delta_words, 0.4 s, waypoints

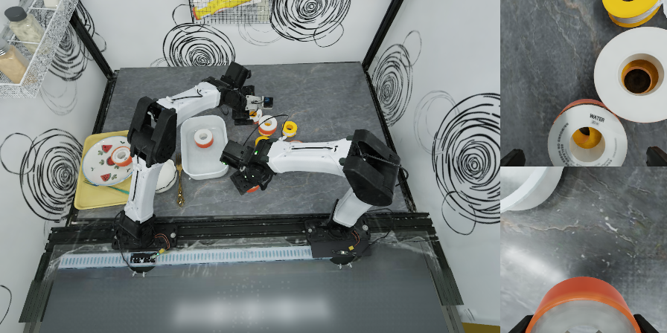R -3 779 354, -14 97 22, 84 0 54, 71. L 8 758 625, 46 82 34, -5 41 -91, 89. Camera 841, 0 89 46, 100 0 0

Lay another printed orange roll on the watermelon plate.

R right 0 tipaway 0 close 41 L right 2 down 6 near 1 tipleft 1 open 1
